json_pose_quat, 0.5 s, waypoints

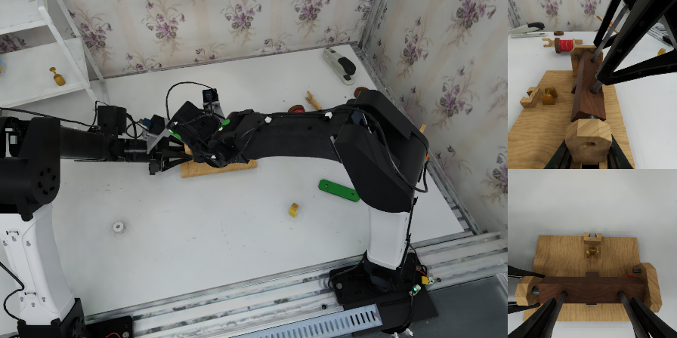R 361 -26 103, 70 -4 -72, -4 -100 2, 72. L 382 54 49, -5 -97 -26, -100 5 1, 32. Camera -115 -8 712, 52 -12 -84, -21 -98 0
{"right": {"position": [0.361, -0.026, 0.103], "rotation": [0.017, 0.926, -0.015, 0.377], "gripper": 0.072}, "left": {"position": [0.382, 0.054, 0.049], "rotation": [0.444, 0.548, -0.572, 0.418], "gripper": 0.032}}

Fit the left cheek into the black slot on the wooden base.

{"right": {"position": [0.362, -0.027, 0.103], "rotation": [0.016, 0.926, -0.016, 0.377], "gripper": 0.031}, "left": {"position": [0.381, 0.043, 0.048], "rotation": [0.441, 0.539, -0.583, 0.419], "gripper": 0.000}}
